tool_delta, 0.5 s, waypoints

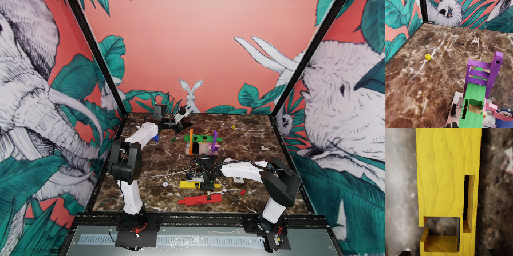R 64 850 309, -28 96 0, 2 1 100, 59. L -4 654 572, 93 31 22, 24 0 -97, 0. Camera 874, 1 77 64, 100 -1 0

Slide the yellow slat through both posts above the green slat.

R491502503499497502501 L500500500
